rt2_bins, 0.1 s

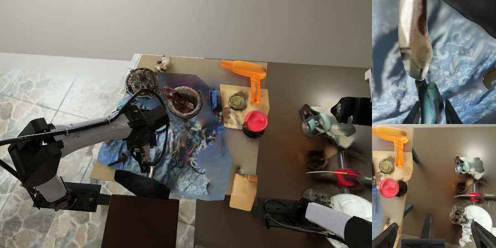R 274 -451 303, 44 -1 -90, -1 -100 0, 92. L 205 151 33, -4 7 -100, -27 96 8, 30. Camera -4 -24 858, 35 3 -94, 8 -100 0

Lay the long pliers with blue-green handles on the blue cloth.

0 128 128 128 128 128 128 0 128 128 128 128 128 128 255
